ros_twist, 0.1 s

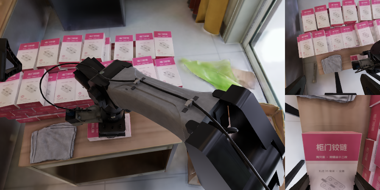R 272 122 59, -1 21 -98, 98 17 3, 61. L 274 299 325, 48 1 -88, 1 -100 -1, 92. Camera 52 -5 609, 51 6 -86, 6 -100 -3

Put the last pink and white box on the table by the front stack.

right_twist: {linear: {x: 0.001, y: -0.002, z: -0.033}, angular: {x: 0.02, y: -0.01, z: 0.01}}
right_gripper: {position: 0.055}
left_twist: {linear: {x: 0.000, y: 0.000, z: 0.000}, angular: {x: 0.00, y: 0.00, z: 0.00}}
left_gripper: {position: 0.092}
